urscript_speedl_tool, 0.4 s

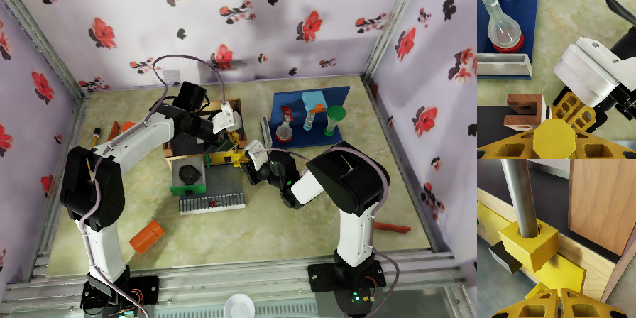R 1 796 482, -69 35 63, 67 1 74, 0. L -26 690 485, 76 64 9, 12 0 -99, 16. Camera 841, -2 85 52, 100 2 0

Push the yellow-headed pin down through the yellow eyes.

speedl(in_tool([0.000, 0.001, 0.000, 0.00, 0.00, 0.00]), a=5) # right
rq_move(255) # right
speedl(in_tool([-0.019, -0.001, 0.016, 0.00, 0.00, 0.00]), a=5) # left
rq_move(255) # left
